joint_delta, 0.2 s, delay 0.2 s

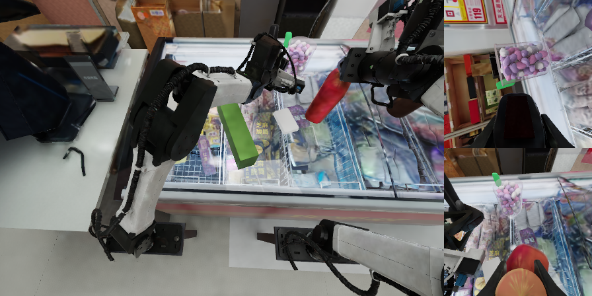R joints -11 80 65 -22 -7 -4, 416 -287 224, 80 -2 -60, -4 -100 -2, 31. L joints -36 135 97 16 1 91, 537 -157 115, 75 -55 -37, -29 23 -93, 44. Camera 23 10 545, 42 3 -90, 4 -100 -2

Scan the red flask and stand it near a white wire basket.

R519542537541564537478 L500500500500500500476
